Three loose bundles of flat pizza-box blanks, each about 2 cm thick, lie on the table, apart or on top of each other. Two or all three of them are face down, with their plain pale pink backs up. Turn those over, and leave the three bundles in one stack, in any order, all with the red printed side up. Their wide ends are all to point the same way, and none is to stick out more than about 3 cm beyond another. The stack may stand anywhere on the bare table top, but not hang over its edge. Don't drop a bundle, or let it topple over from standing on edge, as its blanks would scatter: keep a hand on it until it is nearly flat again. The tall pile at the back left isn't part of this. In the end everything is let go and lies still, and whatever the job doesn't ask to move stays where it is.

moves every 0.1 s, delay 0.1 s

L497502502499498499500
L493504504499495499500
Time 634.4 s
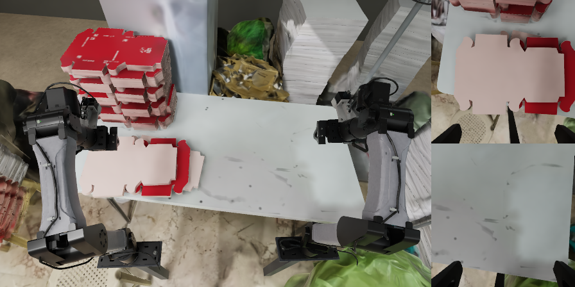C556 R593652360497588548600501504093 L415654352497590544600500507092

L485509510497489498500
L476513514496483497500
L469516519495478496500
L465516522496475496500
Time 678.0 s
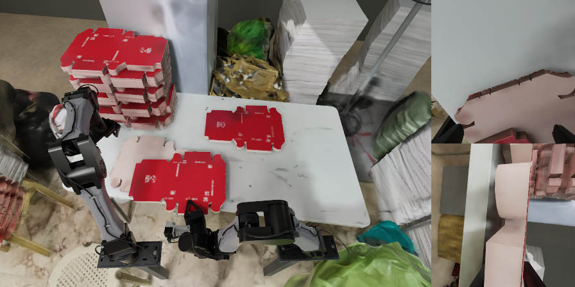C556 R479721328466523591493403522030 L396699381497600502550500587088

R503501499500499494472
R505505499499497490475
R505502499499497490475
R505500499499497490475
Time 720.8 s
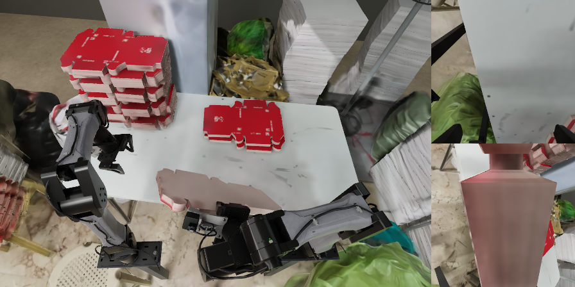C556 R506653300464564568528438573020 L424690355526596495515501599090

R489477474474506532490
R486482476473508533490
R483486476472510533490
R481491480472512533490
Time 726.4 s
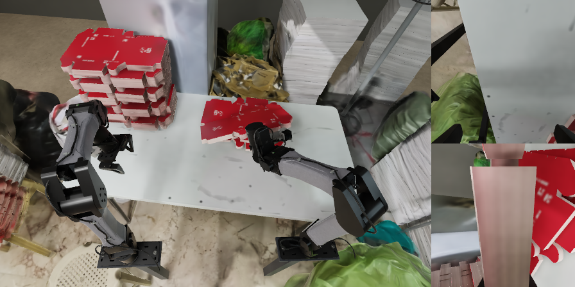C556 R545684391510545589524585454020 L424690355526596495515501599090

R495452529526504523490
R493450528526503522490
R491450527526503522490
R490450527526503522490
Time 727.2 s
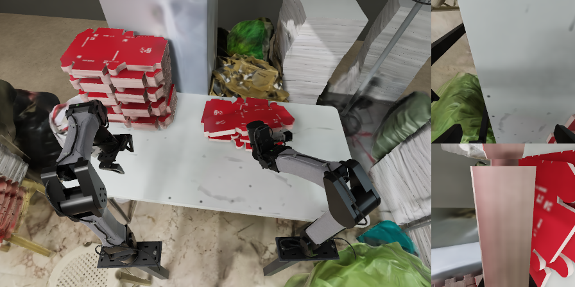C556 R548687396515544589516588454020 L424690355526596495515501599090

R487446521525499519490
R486446521525499519490
R486446520525499519490
R486446520525499519490
R486446519525499519490
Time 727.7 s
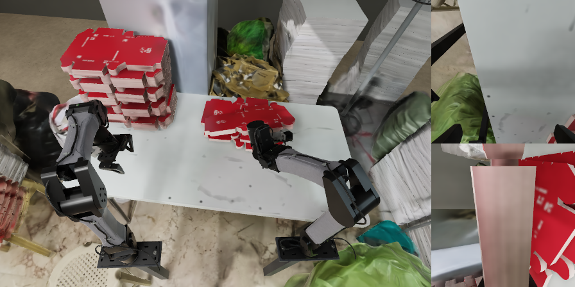C556 R548688396515544589515588454020 L424690355526596495515501599090

R485446519525499519490
R484447518524498518490
R485449516523498518490
R486452515522498516490
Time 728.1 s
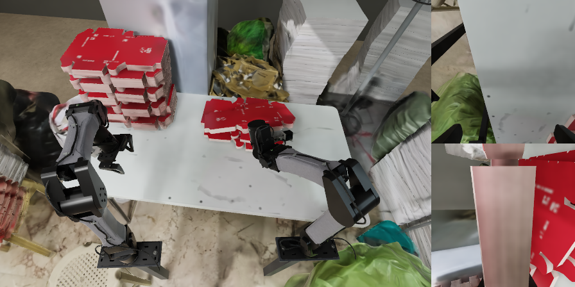C556 R548685398514540590512590458020 L424690355526596495515501599090

R488456514520499515490
R490459512519499514490
R491462511517500512490
R492466509515500511490
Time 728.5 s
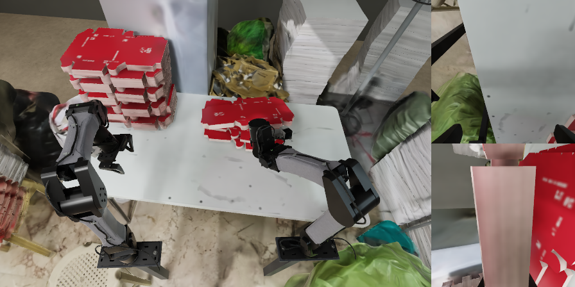C556 R547682399512536593509592463020 L424690355526596495515501599090

R494470508513500510490
R496473507512500509490
R496476506510500507490
R495478505510500507490
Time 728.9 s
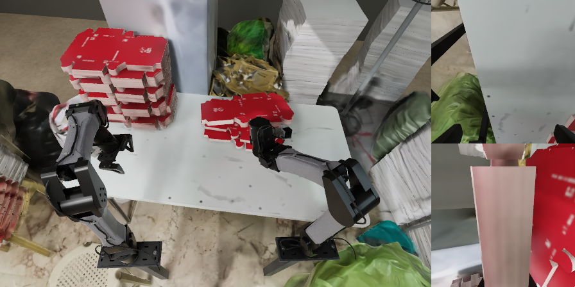C556 R546680400511532594506594467020 L424690355526596495514501599090

R496479505509500506490
R497479505509500506490
R500478505509500506490 L501501501501503501500
R503478504509500506490 L502501503502505502500
R511477502509500506490 L505503507505511504500
R518476500509500506490 L506504510507516506500
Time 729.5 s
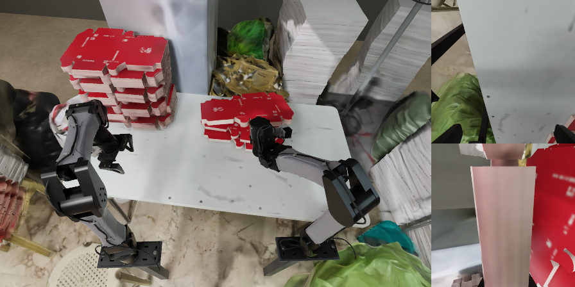C556 R547680400510533594506594467020 L423690355525597496515500599090

R526473498509500506490 L510506513509522508500
R530467497510500506490 L512507513510525509500
R530463497511499506490 L511508513511527510500
R528463496511498504490 L510507513511527510500
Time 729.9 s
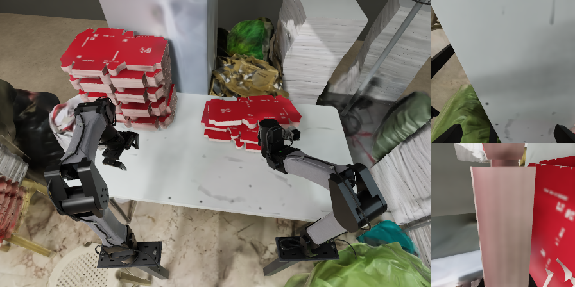C556 R556681399512534593503594466020 L426692359519598499532495595090

R525467495510497503490 L509505515513527510495
R523472495509495502490 L509503516514528510495
R520476495507494501490 L510502515514528511500
R518478496507494501490 L510500516514528511500
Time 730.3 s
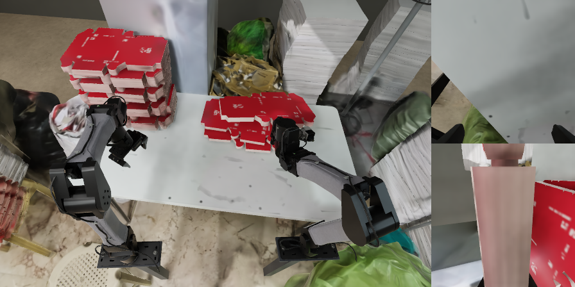C556 R568677397514531594499595469020 L430695364511599505557490582086

R511478497507494501490 L511499517515528511500
R505478498508494501490 L510500518515528511500
R497477499508493501490 L511500518515528511495
R493476500509493501490 L511499520515528511495
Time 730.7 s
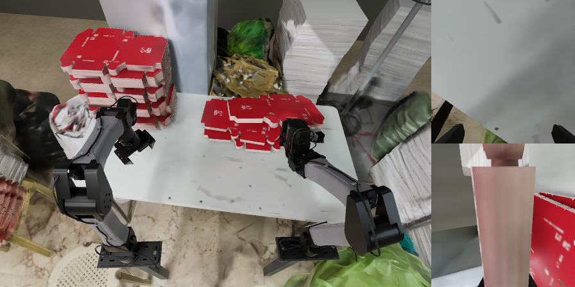C556 R575677395515533593499594467020 L434697368506599512576488564084

R491475501509493501490 L512498520516528511500
R491475501510494501490 L512497521516528511500
R492475501510495501490 L513496521516528511500
R493474501510495501490 L514495522517528511500
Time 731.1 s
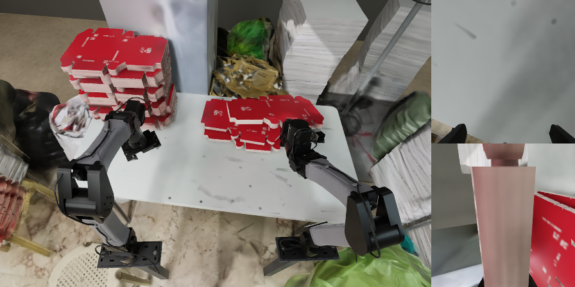C556 R574677395513534593500594466020 L437699372502598520590489542082

R494474502510496502490 L514495522517528511495
R495476504510497502490 L515494522517528511495
R496479505509498502490 L515493523518528511500
R498483506508499502490 L516492523518528511500
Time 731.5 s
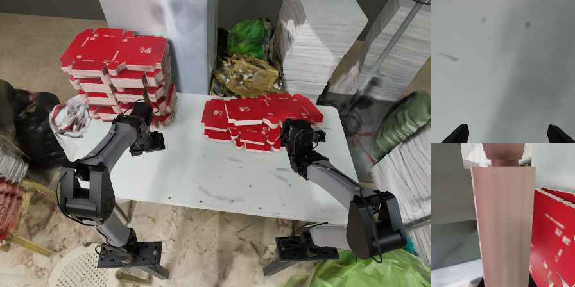C556 R573675394510532594501595467020 L441701377501596530598494518078

R498483506508500503490 L517492523518528511500
R499483506508501503490 L518490524518528511500
R499483506508501503490 L518490525519527511495
R500483506508501503490 L518490525519527511495
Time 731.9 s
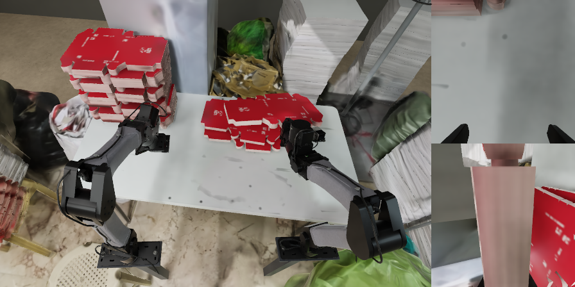C556 R572675394509532594502595467020 L446702381502592539600501493075

R500483506508501503490 L519491524519527511500
R500483506508501503490 L520490524519528512500
R499483506508501503490 L520491525519528512500
R499483506508501503490 L521491525519528511500
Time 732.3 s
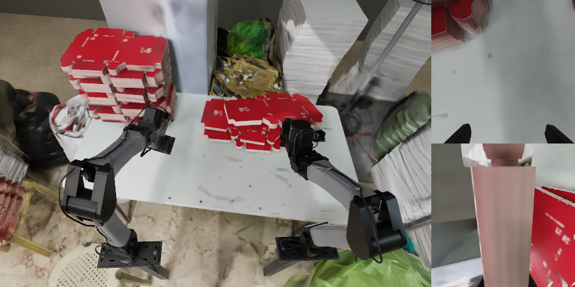C556 R572675394509532594502595467020 L450703385504588547596510472073

R500483506508501503490 L521492525518528511495
R500483506508501503490 L522494525518528511495
R499482506508501503490 L524497524517528511495
R499483505508501503490 L525501523516528511500
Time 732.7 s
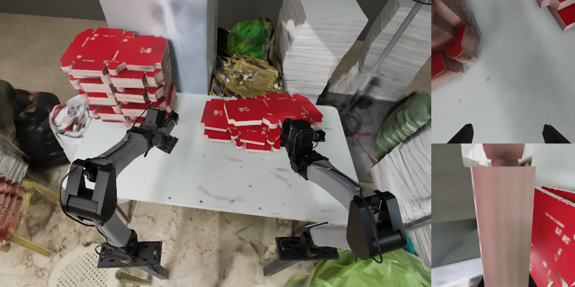C556 R572675394509532594502595467020 L453702391508581558583526451068

R499482506508501503490 L526501522516529510500
R499482506508501503490 L528500522516530510500
R499482506508501503490 L529499521517530509500
R499482506509501503490 L529499521517530509500
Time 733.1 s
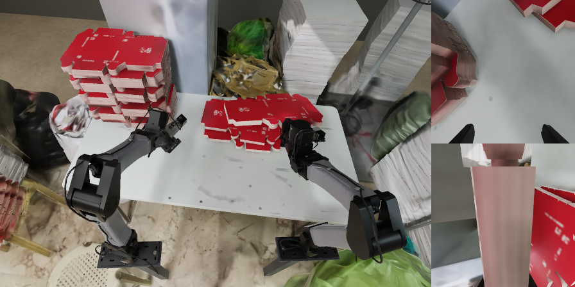C556 R573675394509533594502594467020 L457704397513576563567540437067

R499481506509501503490 L529499520517530509495
R499481506509500502490 L530498521517530509495
R498481506509500502490 L529498520518530509495
R498481506509500502490 L528497520518530509500
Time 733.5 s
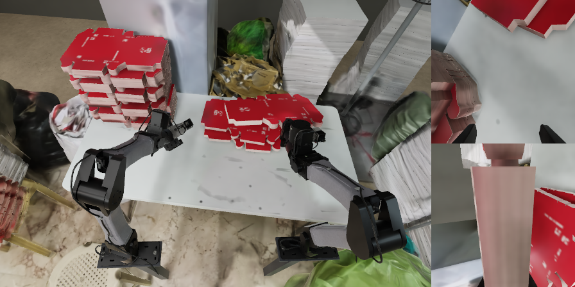C556 R573676394510533594501594467020 L462707401521572566546553428061

R498481506509500502490 L527496521519530509500
R498480505509500503490 L526495521519530508500
R498479505509500503490 L525493522519530508500
R498479505509500503490 L525490523520530508500
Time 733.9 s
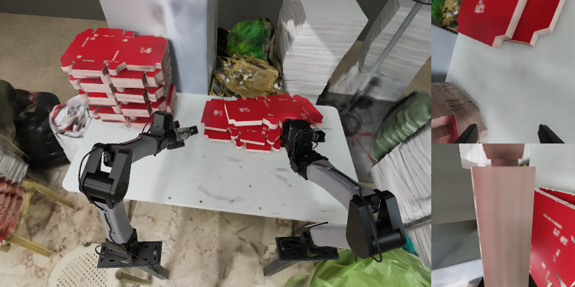C556 R573676394510533594501594466020 L467711405532569566521562425060

R498479505509500503490 L523486526522529507495
R498479505509500503490 L521485527523529507495
R498479505509500503490 L520487526523529507500
R498479505509500503490 L520487524522529508500
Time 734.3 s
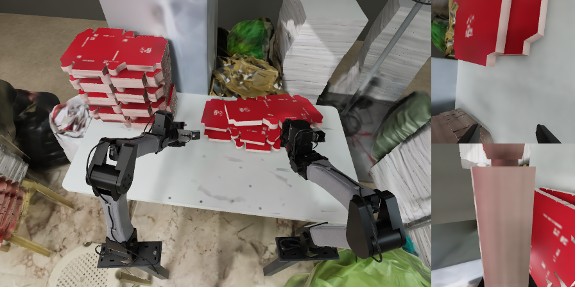C556 R573676394510533594501594466020 L471713410542564565498572431056

R498479505509500503490 L520488523522529508500
R498479505509500503490 L519487521522529507500
R498479505509500503490 L519489520522528507495
R498479505509500503490 L518491518521527506495
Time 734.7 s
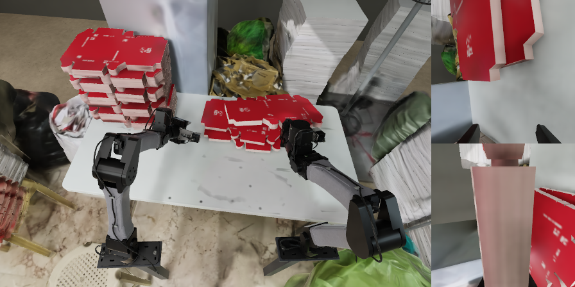C556 R573676394510533594501594466020 L474714416551559562477579444054

R499479505509500503490 L520495518518523505500
R499479505509500503490 L521497517515519503500
R499479505509500503490 L519496513512514501500
R499480505509500503490 L518496510510510499500
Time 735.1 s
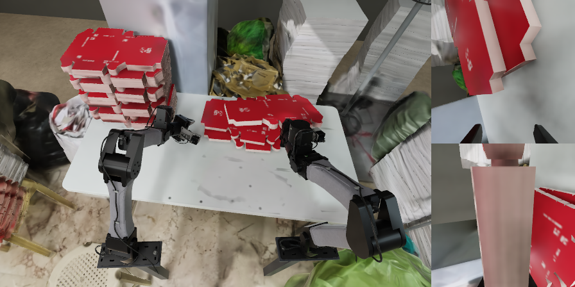C556 R573676394510533594501594466020 L477717420557557559466582454051

R499480505509500503490 L517496509508508498500
R499481505509500502490 L517495510508507498500
R499481505509500502490 L516495510508506498500
R499481505509500502490 L516494509507506497500
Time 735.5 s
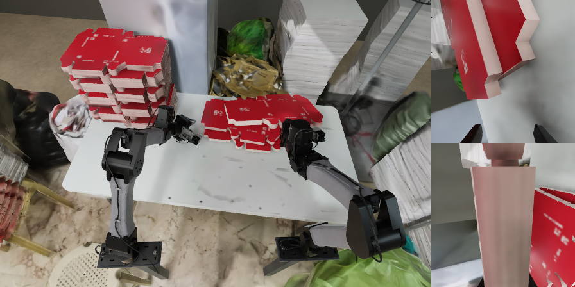C556 R573676394510533594501594467020 L478719422558557559464582457051

R499481505509500502490 L518494508507506497500
R499481505509500503490 L519495508507506497500
R499481505509500503490 L518494506507506497500
R499481505509500502490 L518493505506506498500
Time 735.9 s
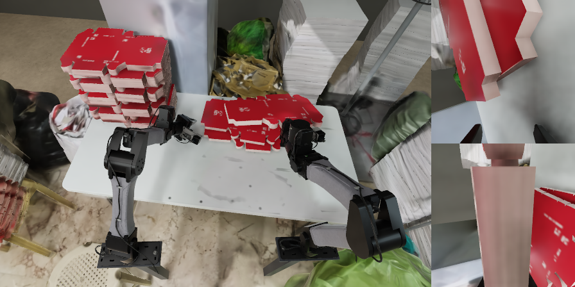C556 R573676394510533594501594467020 L478721424558556559464583457051

R499481505509500503490 L517491504506506498500
R499481505509500503490 L516490504506506498500
R499481505509500502490 L516492502506505498500
R499481505509500503490 L515494501505505498500
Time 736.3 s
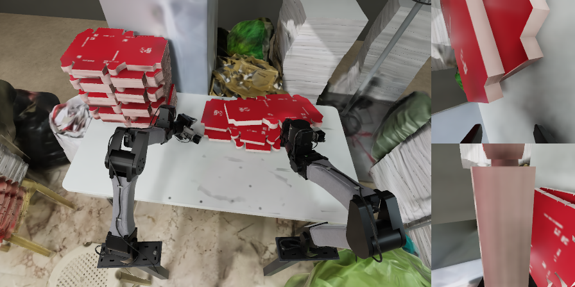C556 R573676394510533594501594467020 L479720425558555560464583458051

R499481505509500503490 L514494500505505498500
R499481505509500503490 L509495500504504498500
R499481505509500503490 L504495501503502499500
R499481505509500503490 L501497501
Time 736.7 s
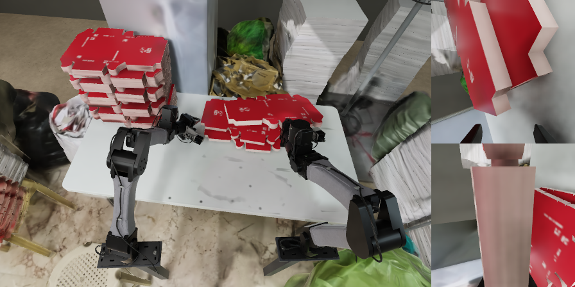C556 R573676394510533594501594467020 L483719425562552559464586463051

R499481505509500503490
R499481505509500503490
R498481505509500503490
R498481505509500502490
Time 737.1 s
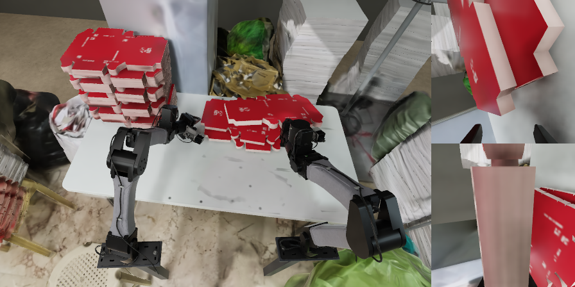C556 R573676394510533594501594467020 L483718425562551560464586464051

R498481505509500502490 L501502502
R499481505509500503490 L503503504
R499481505509500503490 L507505509
R499481505509500503490 L511505512499501500500
R498481505509500502490 L513505512
R498481505509500503490 L512505510
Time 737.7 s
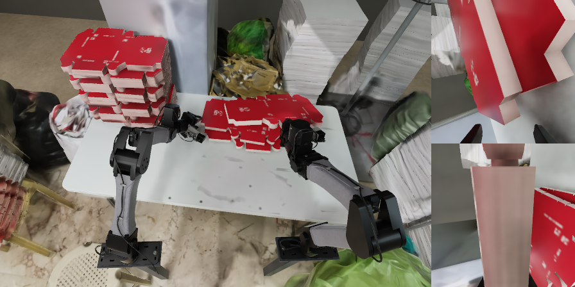C556 R573676394510533594501594467020 L486719428563550560464587466051

R499481505509500503490 L510507507496499500500
R499481505509500503490 L509508507495498501500
R499481505509500503490 L506510505495498501500
R498481505509500503490 L504508504495497501500
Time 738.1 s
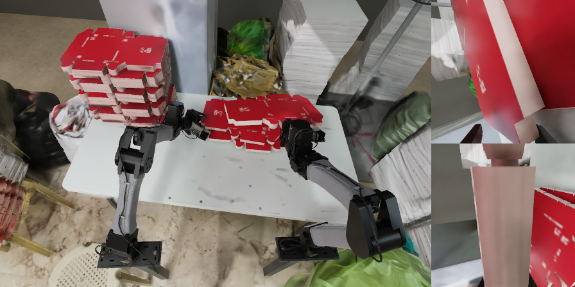C556 R573676394510533594501594467020 L490719432564548559463587468051

R498481505509500503490 L502506501495497501500
R498481505509500503490 L500505500495497501500
R499481505509500502490 L499505500495497501500
R499481505509500503490 L499505500496497500500
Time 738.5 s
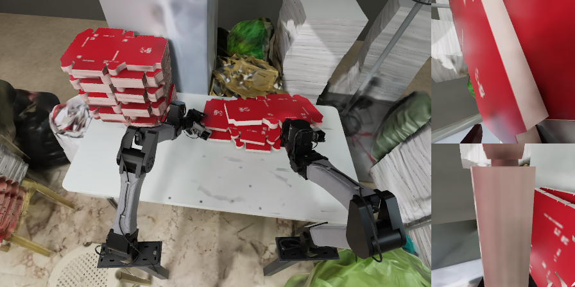C556 R573676394510533594501594467020 L491719432564549559463587468051

R499481505509500503490 L499505500496496500500
R498481505509500503490 L499505500496497500489
R498481505509500502490 L498504500496497501489
R498481505509500503490 L499502500498498501494
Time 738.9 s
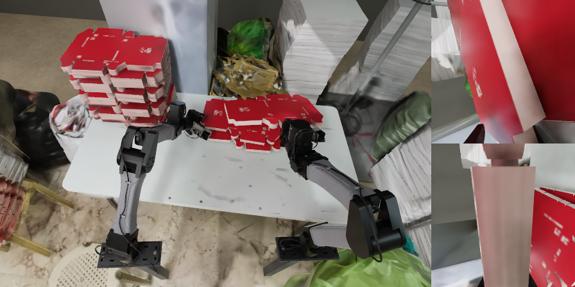C556 R573676394510533594501594467020 L491721432563551558463586465041

R499481505509500503490
R499481505509500502490
R499481505509500503490 L499499501
R499481505509500503490 L499498501500499500485
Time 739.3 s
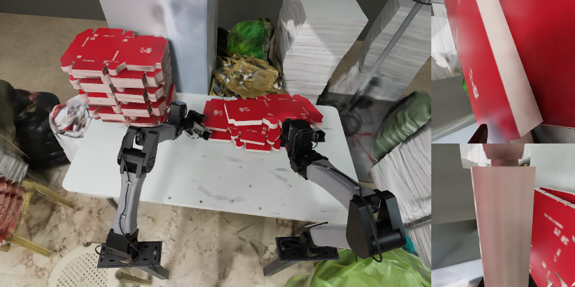C556 R573676394510533594501594467020 L491721432562552559463586464041

R499481505509500503490 L498498501500500500485
R498481505509500503490 L499495502502500499489
R498481505509500503490 L500494502501500499490
R498481505509500503490 L500492501501500499490
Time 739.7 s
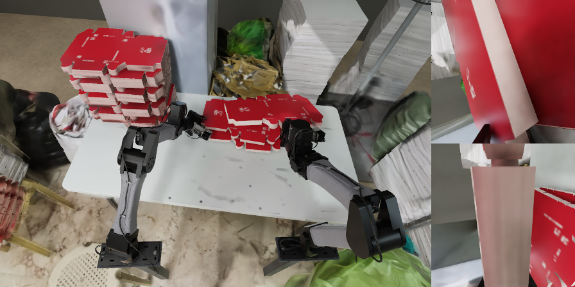C556 R573676394510533594501594467020 L490722432562553558463585463034

R499481505509500502490 L500491501
R499481505509500503490 L499486498
R499481505509500503490 L499481496
R498481505509500502490 L499476492
R498480505509500503490 L500472489
R499481505509500503490 L502472483501498499490
R499481505509500503490 L503473479501497499490
R499481505509500502490 L504476477502496499490
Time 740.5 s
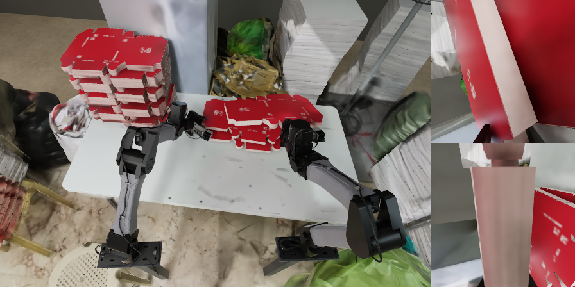C556 R573676394510533594501594467020 L491720429560553559463585461034

R498481505509500502490 L505479478502496499490
R498481505509500502490 L504480483503498499490
R499481505509500502490 L505481485503498499490
R499480505509500503490 L505482486502499499490
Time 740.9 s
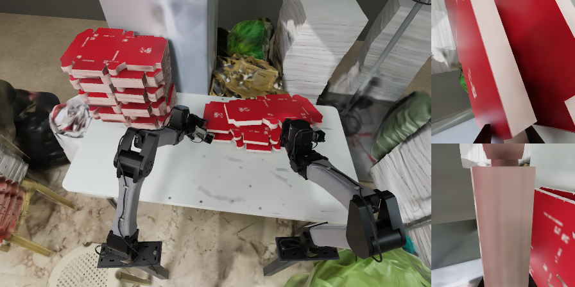C556 R573676394510533594501594467020 L492719425557553562465584460033

R499481505509500503490 L506482485502498499490
R499481505509500502490 L506483484
R499480505509500503490 L505483487
R499480505509500503490 L505483487503500499490
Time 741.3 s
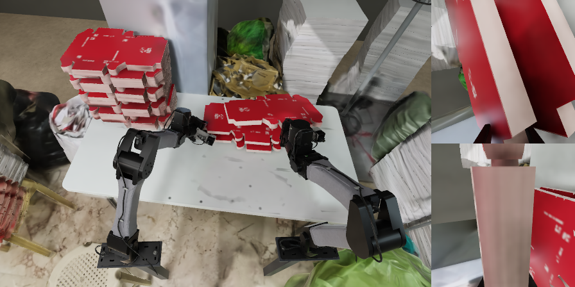C556 R573676394510533594502594467020 L492719422555554564466584458033

R499481505509500503490 L505483487503500499490
R498481505509500503490 L505483487
R498480505509500503490 L504483490
R499481505509500503490 L503483492
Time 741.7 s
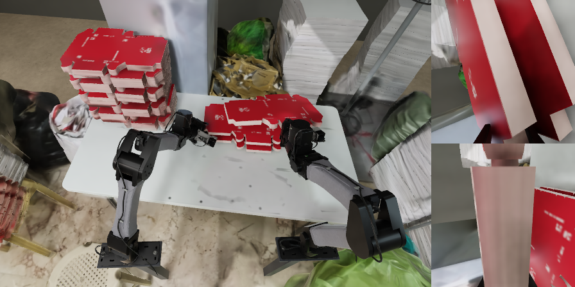C556 R573676394510533594502594467020 L493719420554553565467585458033

R499481505509500503490 L503483492
R499481505509500503490 L503483492
R498480505509500503490 L502483492
R499480505509500503490 L502484494
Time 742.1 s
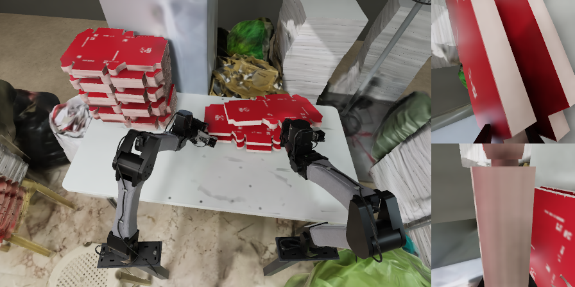C556 R572676394509533594502594467020 L494718419554553565468585458033

R499480505509500503490 L501487497502502500490
R499481505509500503490 L500491500
R498481505509500503490 L499494501
R498481505509500502490 L499496501
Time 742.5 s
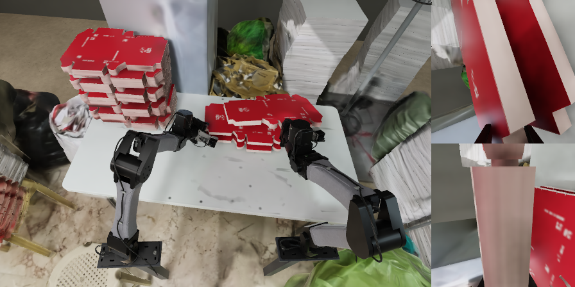C556 R572676394509533594502594467020 L494716418555552565467585459032

R499481505509501502490 L500497500
R499481505509501502490 L500497500
R500480505509501503490 L500498500
R500481505509501503490
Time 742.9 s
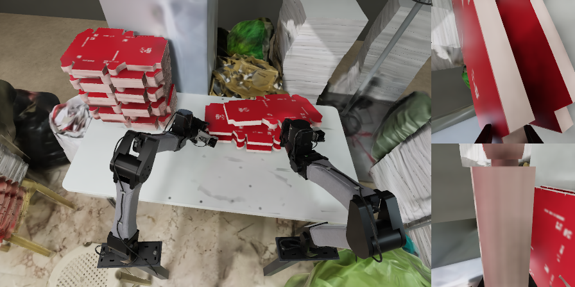C556 R572676394509533594502594467020 L494715418555552565467585460031

R500480505509501503490
R500481505509501502490
R500481505509501502490
R500481505509501503490 L501500499500502500490
R500481505509501503490 L501501498500503500490
R500481505509501503490 L502501497500504499490
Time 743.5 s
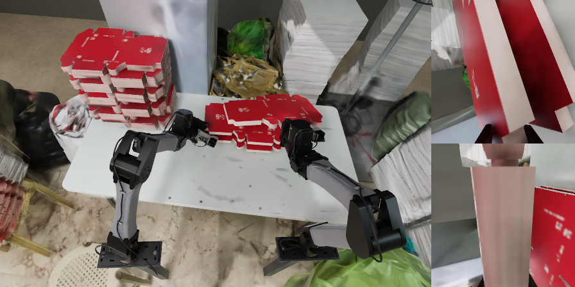C556 R572676394509533594502594467020 L494715418555552565467585460031

R500480505509501503490 L503502495500506500490
R500481505509501503490 L503503494500506500490
R500481505509501503490 L503504495500506500509
R500481505509501503490 L503505495500505500500
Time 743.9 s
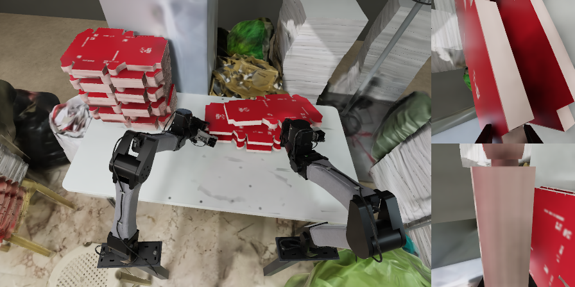C556 R572676394510533594502594467020 L494714418557551564467586461031

R499481505509500503490 L503507495500505501514
R499481505509500503490 L503504499501503500505
R498481505509500503490 L501501503502500500505
R498481505509500503490 L501497507504499499500
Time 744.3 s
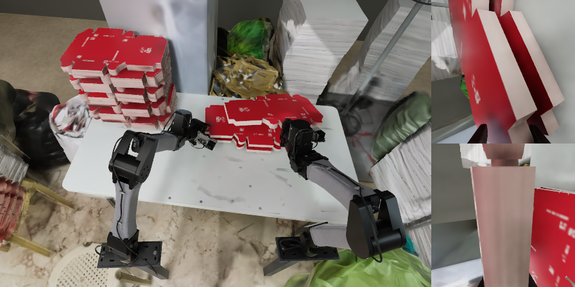C556 R573676394510533594502594467020 L495716415560555559463584460039

R498481505509500503490 L497496505504498499505
R499481505509500503490 L492496503504498499500
R499481505509500503490 L486496498504498499500
R498481505509500503490 L482492497505498499500
